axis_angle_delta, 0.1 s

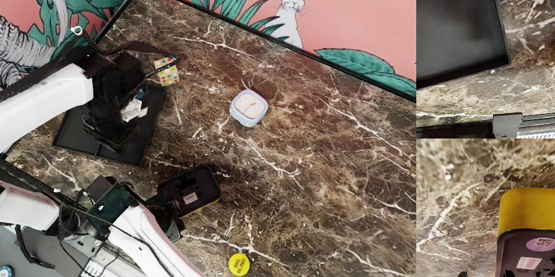R 139 63 73, 25 -32 -92, 63 77 -10, 26. L 210 268 112, -28 -9 -95, -2 -99 10, 0. Camera 134 -11 753, 29 15 -94, 47 -88 0

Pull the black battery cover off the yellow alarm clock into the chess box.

right position: 1.4 0.7 2.2; rotation: 0.43 -0.87 0.25 5.8; gripper: 2.6
left position: -0.4 5.4 -0.7; rotation: 0.00 -0.09 1.00 17.1; gripper: 0.0
